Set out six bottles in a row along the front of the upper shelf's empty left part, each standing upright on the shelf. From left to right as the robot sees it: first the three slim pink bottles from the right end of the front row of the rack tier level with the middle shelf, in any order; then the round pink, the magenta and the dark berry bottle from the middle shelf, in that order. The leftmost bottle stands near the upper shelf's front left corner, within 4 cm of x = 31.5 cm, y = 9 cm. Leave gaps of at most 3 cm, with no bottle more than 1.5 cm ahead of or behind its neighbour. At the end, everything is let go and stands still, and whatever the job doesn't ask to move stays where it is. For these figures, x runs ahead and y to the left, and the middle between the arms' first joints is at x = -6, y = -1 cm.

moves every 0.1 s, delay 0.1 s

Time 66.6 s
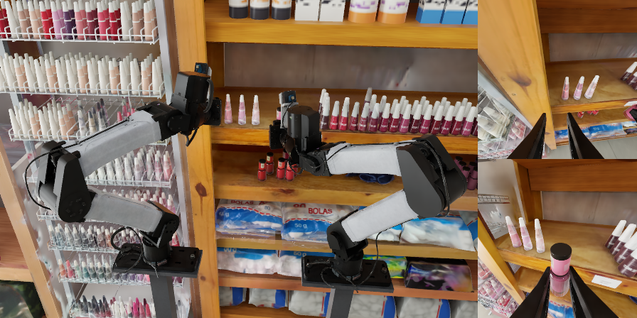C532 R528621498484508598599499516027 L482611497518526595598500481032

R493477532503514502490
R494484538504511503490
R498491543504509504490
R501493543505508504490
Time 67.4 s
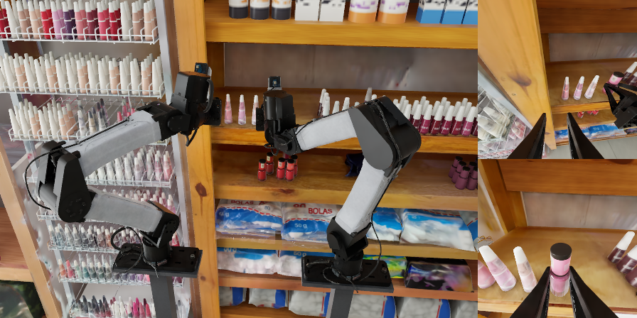C532 R526621516504508600600498496027 L482611497518526595598500481032

R496504509504500503490
R497507506503500501490
R498508504
R497509504501500500490
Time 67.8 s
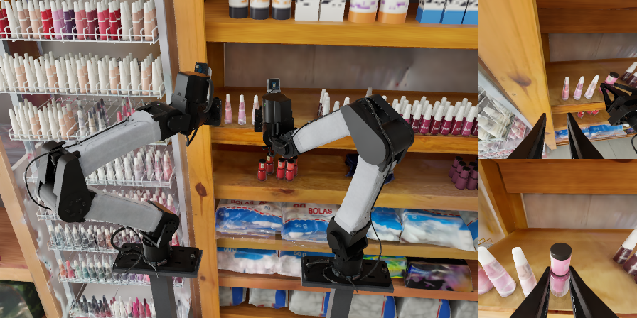C532 R525623517504506600600500496027 L482611497518526595598500481032

R497510504
R498509504
R498510504
R498511503500500499490
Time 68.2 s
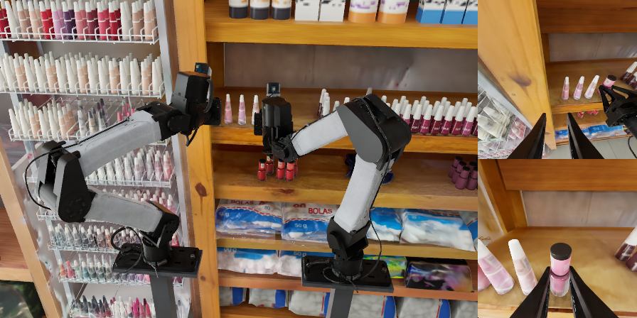C532 R525625518504506600600500496027 L482611497518526595598500481032

R497508503
R497504503
R497502504
R498502504
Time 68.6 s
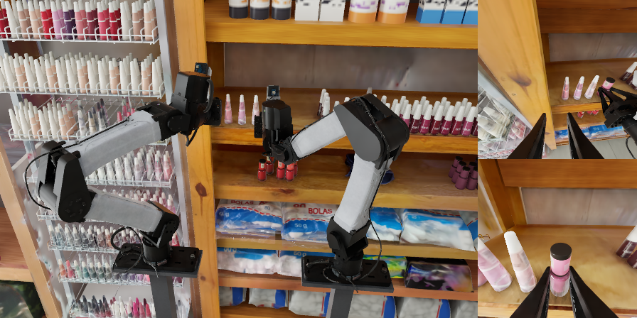C532 R525627518504506600600499496027 L482611497518526595598500481032

R498502504
R498502503
R498502503
R498502502
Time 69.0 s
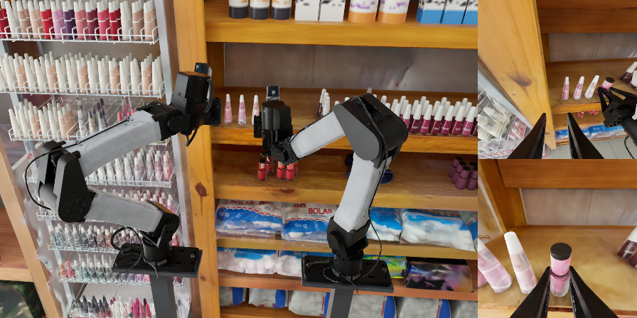C532 R525627518504505600600500496027 L482611497518526595598500481032

R499502501
R499502501
R500502501
hold
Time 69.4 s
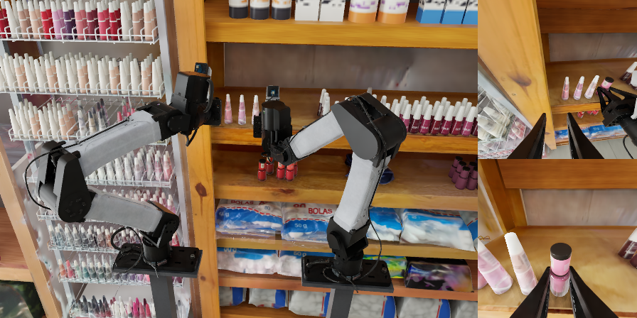C532 R525627518504505600600500496027 L482611497518526595598500481032

hold
hold
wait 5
R500502500499500500514
R500501500499500500512
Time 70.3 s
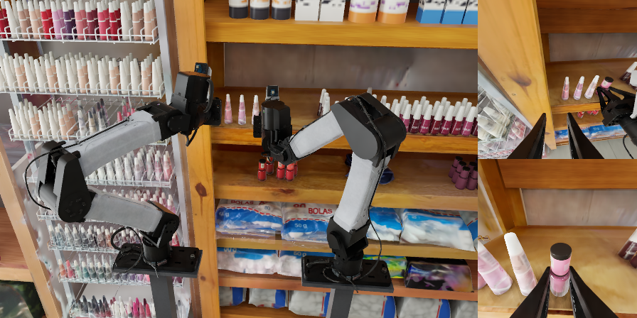C532 R525627519504505600600500496028 L482611497518526595598500481032

R500501499499500500509
R499496499
R499493499502500502500
R500492500503500502500
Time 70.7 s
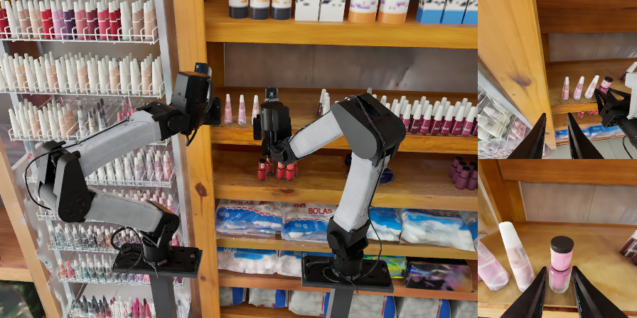C532 R525629519504508600600497496039 L482611497518526595598500481032

R501493500503500502500
R500493500503500502500
R500493499502500502500
R500495499
R501496500
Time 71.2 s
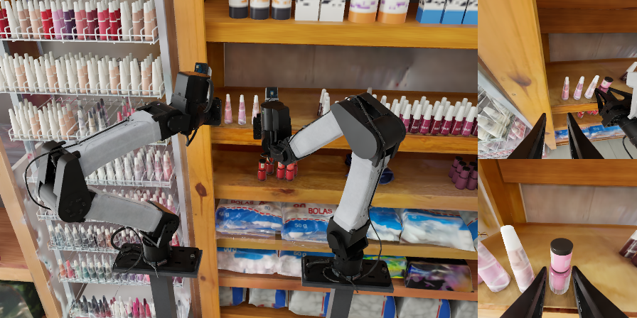C532 R525629519504507600600498496039 L482611497518526595598500481032

R501496500
R501496500
R500496499
R500497499
R500497500
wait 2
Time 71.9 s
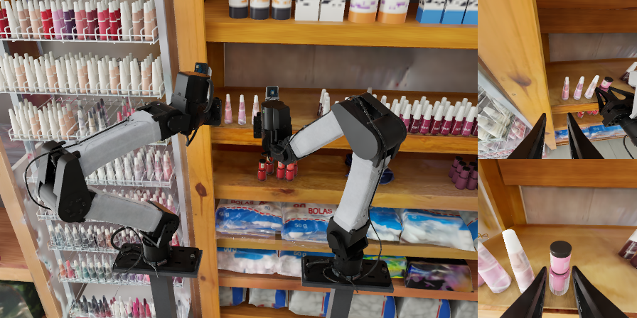C532 R525627519504506600600499496039 L482611497518526595598500481032

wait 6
R501503489499501500500
R501504479499502499500
R500505465499499499500
R499511456497497498500
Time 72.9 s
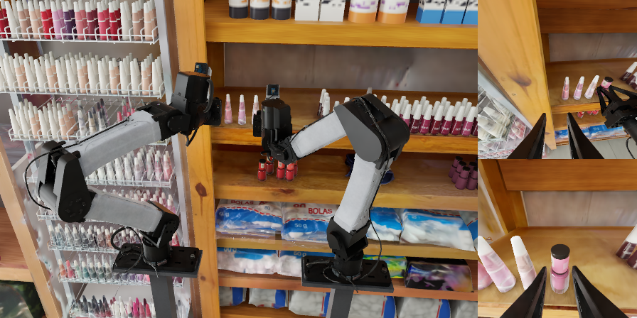C532 R524625516503504600600501497039 L482611497518526595598500481032

R505519460497492497513
R510523468498488497513
R520533478497485496508
R524536484498482495500
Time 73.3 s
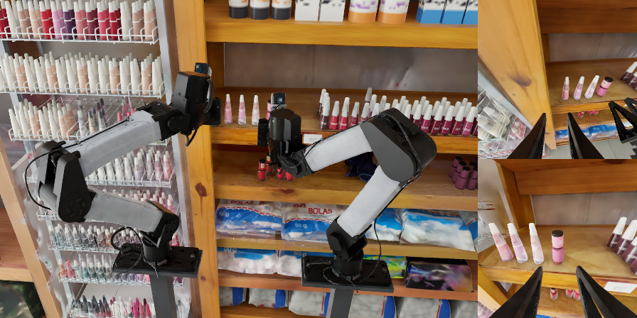C532 R526626503495503600600503504051 L482611497518526595598500481032

R520531489499483496500
R516529487500479495500
R513528486501477495500
R515528485501476495500
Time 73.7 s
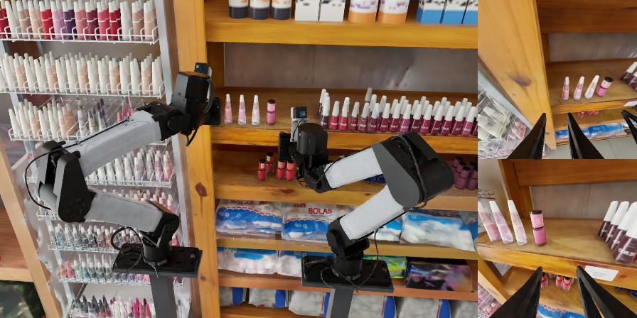C532 R539635500485505599599501515051 L482611497518526595598500481032

R513529483502474494500
R511528482502472493500
R508527480503472493500
R505528480502470493500
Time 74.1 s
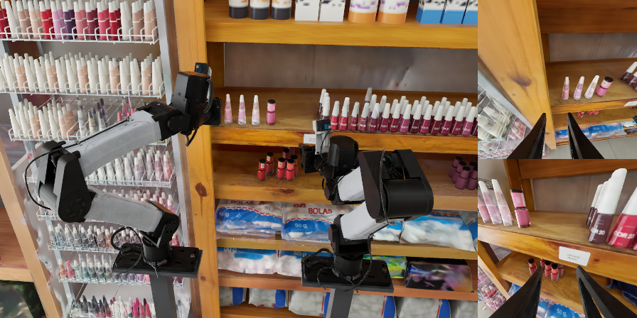C532 R552643498474505596596499527051 L482611497518526595598500481032

R503528478503469493500
R498523479504472494500
R495523478505471495500
R493523479507469495500
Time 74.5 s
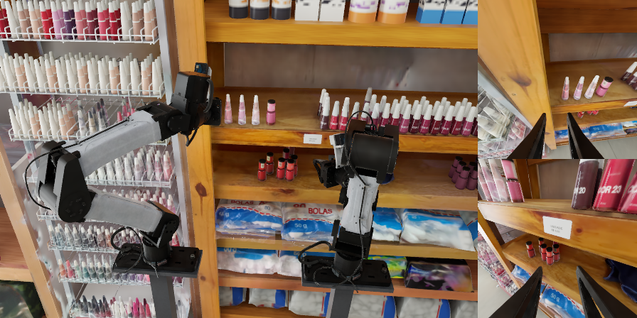C532 R561654495457510590590499543051 L482611497518526595598500481032

R494530484504469497500
R493530489504469499500
R484526494505470500500
R479530496503471501500
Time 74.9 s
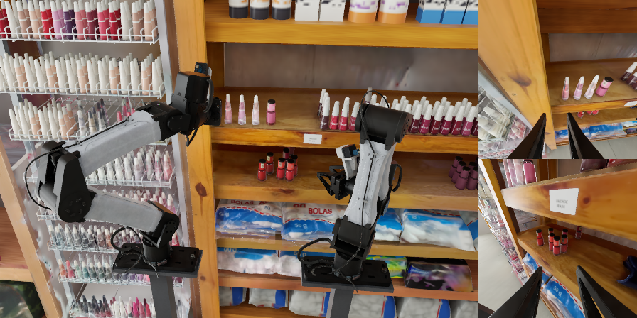C532 R563663495437509577577499563051 L482611497518526595598500481032

R475529498501476503500
R474525499500480503500
R476522498498484503500
R481516498499488502500
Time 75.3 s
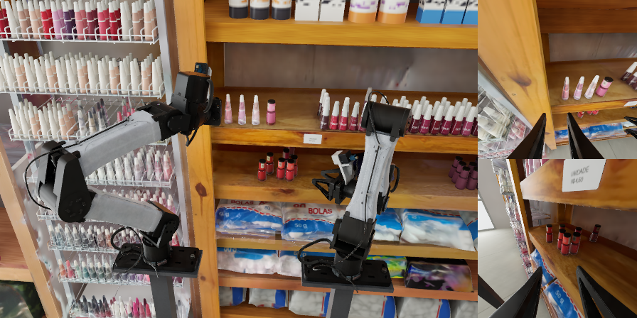C532 R559670498422507562562497578051 L482611497518526595598500481032

R484514497499492502500
R484518494495494504500
R484516493495496504500
R486512495496497503500
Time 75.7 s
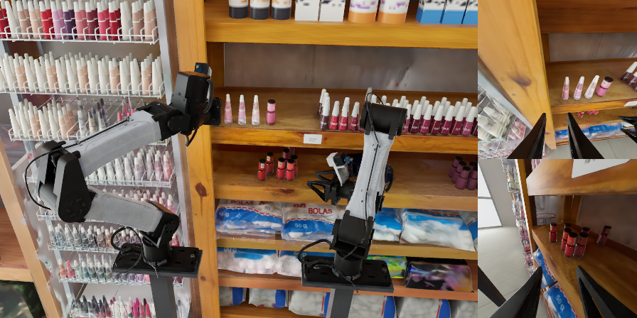C532 R555673499418506557557495582051 L482611497518526595598500481032

R488511496496498503500
R489512497496498503500
R491511497496499502500
R493509496496499502500
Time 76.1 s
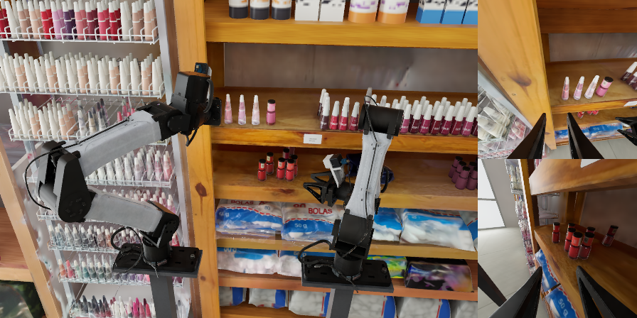C532 R553675500417505555555496584051 L482611497518526595598500481032

R495507495496500502500
R495508495495500502500
R495509495494500502500
R495510494494499502500
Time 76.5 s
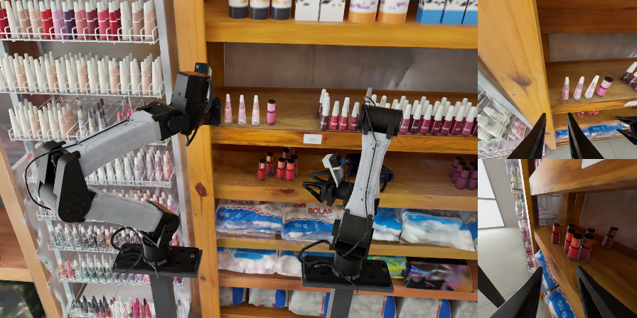C532 R552674500417505555555494584051 L482611497518526595598500481032

R495510494494499502500
R496508494495500502500
R497506495497500501500
R499502498
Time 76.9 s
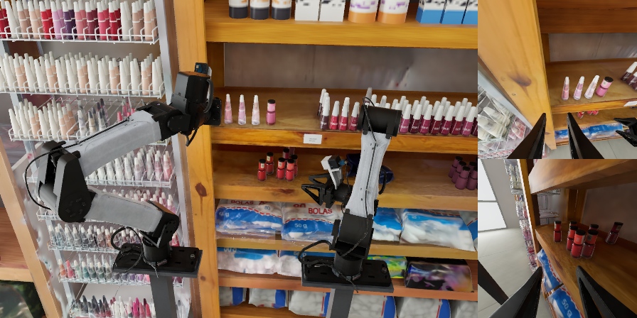C532 R551676499416506554554500584051 L482611497518526595598500481032

R500499500
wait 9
R500501508
R500503515
R499507521499500501500
R499512522497500502500
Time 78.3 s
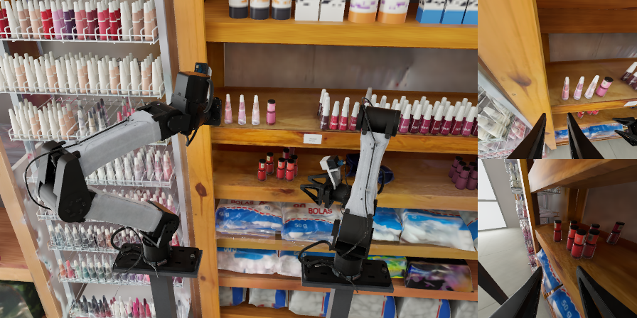C532 R551677501416506554554498584051 L482611497518526595598500481032

R498514520496499502500
R498512519496498502500
R498509519497498502540
R498509517495497502540
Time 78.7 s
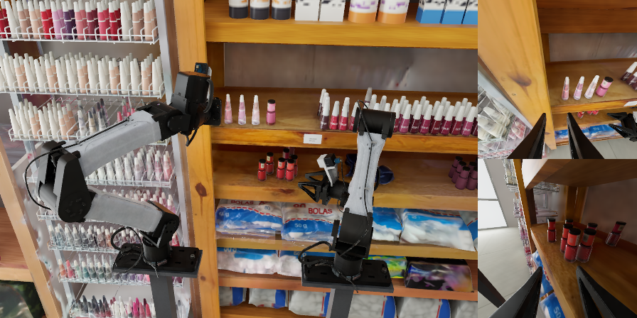C532 R550679508415505552552497585059 L482611497518526595598500481032

R499508510494498502525
R499507509494498502500
R499506508496498502500
R499504510498498501500
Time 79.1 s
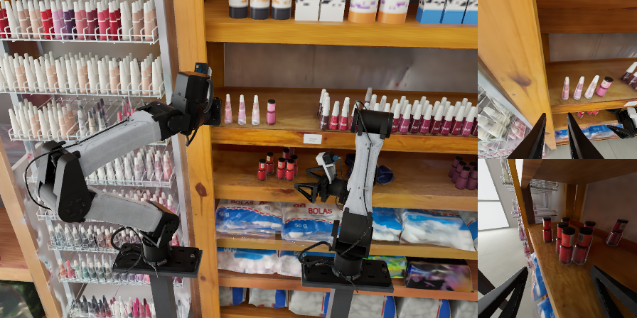C532 R550680512414506550550499586092 L482611497518526595598500481032

R499503510
R499505508497498501500
R498505509497498501500
R499504510497499501500
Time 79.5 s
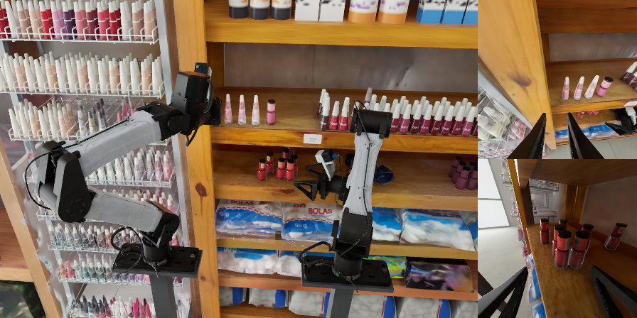C532 R549680514413505549549496587092 L482611497518526595598500481032

R499504509496499502500
R500504505497500502500
R501504503497500502500
R500504502497500501500
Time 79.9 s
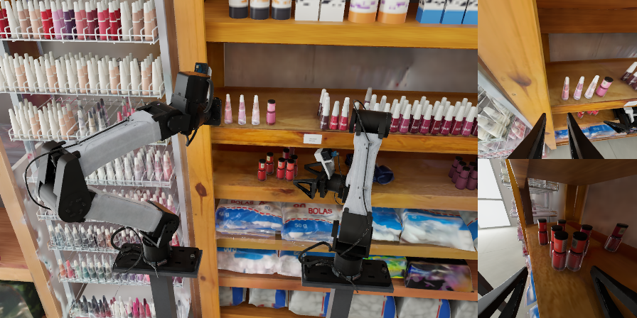C532 R549680516413506548548497588092 L482611497518526595598500481032

R500504502
R500504502
R500503502
R500503501
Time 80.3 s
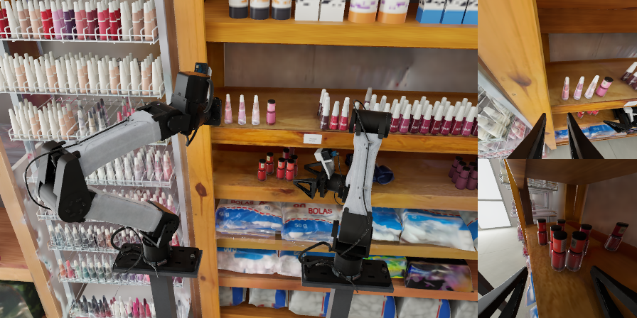C532 R549680516413506548548498588092 L482611497518526595598500481032

R500504500
R500503499
hold
hold
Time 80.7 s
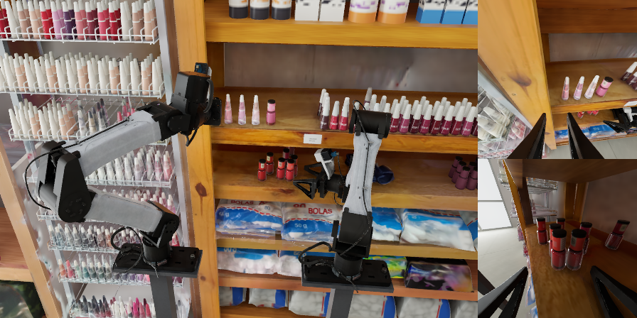C532 R549681516413506548548500588092 L482611497518526595598500481032

hold
R497500502499499501500
R493500504499498501500
R489500506499496501500
R488500506499496501500
R488500506499496501500
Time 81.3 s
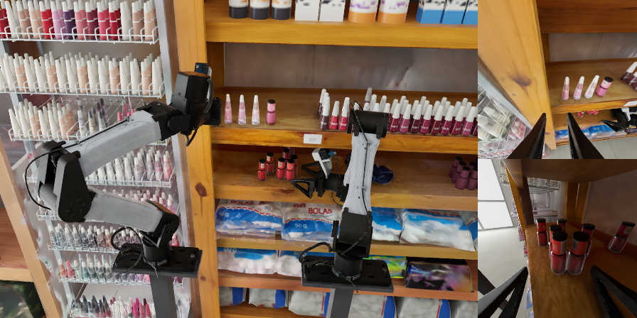C532 R546681518411506545545499589092 L482611497518526595598500481032

R489500506499496500500
R489500506498496500500
R489500505498496500500
R488500504499496500500
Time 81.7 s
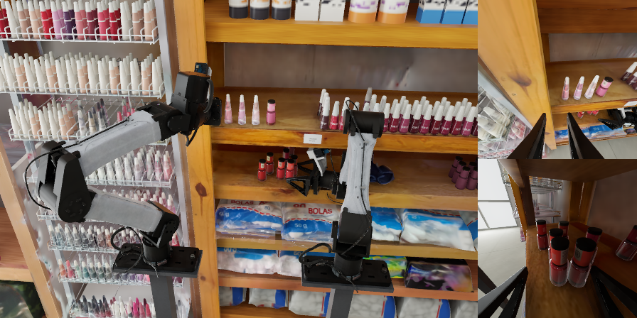C532 R543681520409506542542500591092 L482611497518526595598500481032

R487500504499496501500
R487500504499496501500
R488500504499496500500
R488500503499496500500
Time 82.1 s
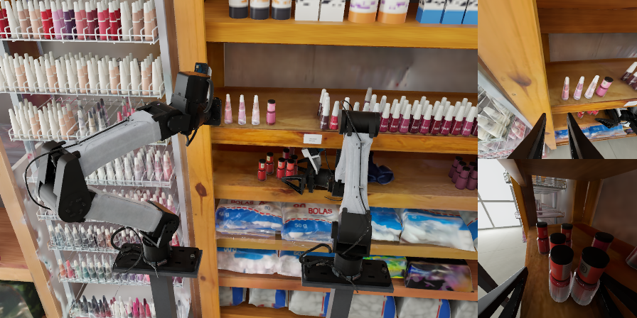C532 R539681521407506537537500593092 L482611497518526595598500481032

R488500503499496500500
R487500503500496500500
R487499503501496500500
R492500503
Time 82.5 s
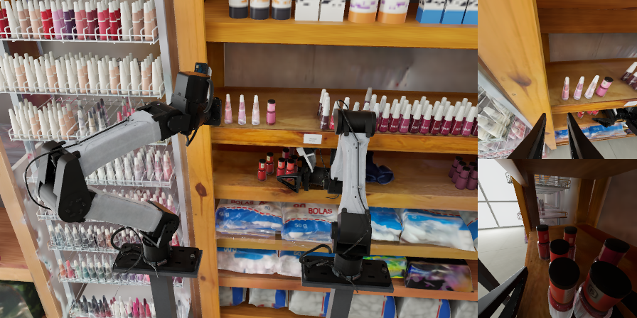C532 R535680522406506533533500594092 L482611497518526595598500481032

R497500502
R503498508501504500500
R506497514501509500500
R508496518501512500500
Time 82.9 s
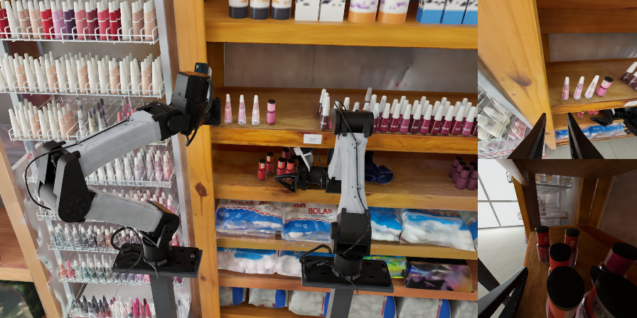C532 R533681523406506533533500594092 L482611497518526595598500481032

R509496519501513501500
R509497518502512501500
R507498514502510500500
R506498510502507500500
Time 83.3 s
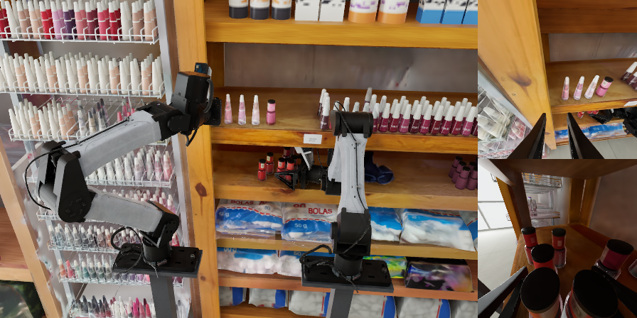C532 R535681527409506542542501591093 L482611497518526595598500481032

R504499508501505500500
R503499505501503500500
R502498503
R502498503
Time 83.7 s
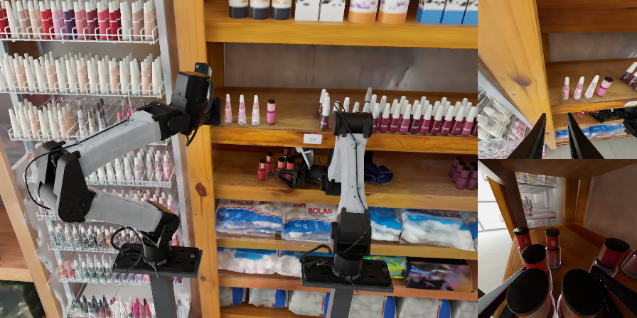C532 R536681529411506545545501589093 L482611497518526595598500481032

R502498503
R506500494501495500500
R510502485501489500500
R516501483501489500500
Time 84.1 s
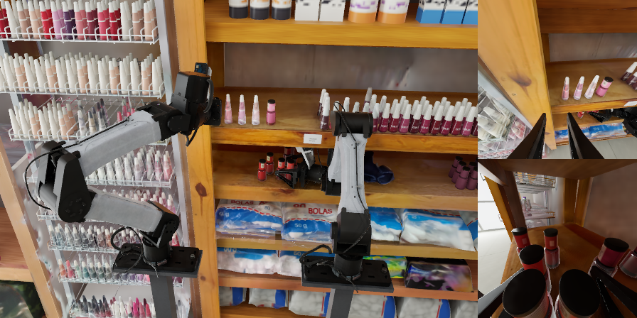C532 R536681529411506545545501589093 L482611497518526595598500481032

R521501482501491500500
R523500484502497500500
R524499486502502499500
R516499488
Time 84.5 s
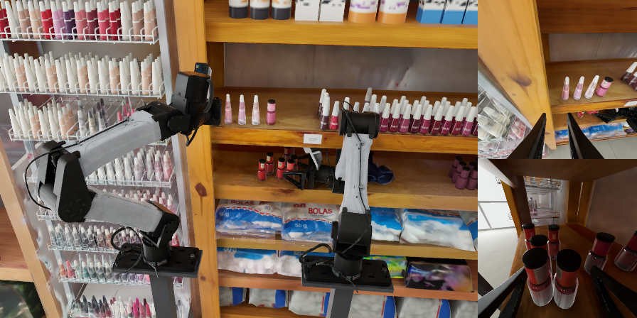C532 R542680527409505540540500591093 L482611497518526595598500481032

R514500487502503499500
R512500487501502499500
R514500487501503499500
R512500488
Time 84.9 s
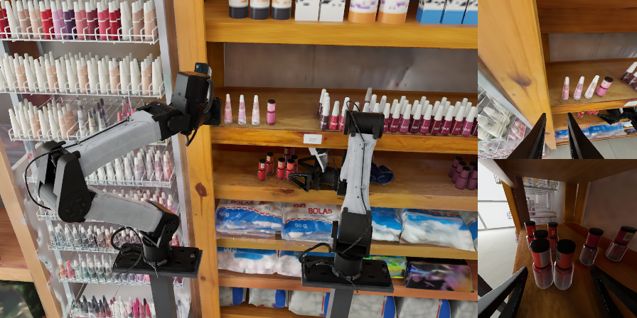C532 R546680525410505544544499590093 L482611497518526595598500481032

R509499490500502500500
R508499490
R509499490498502501500
R510499489497502501500
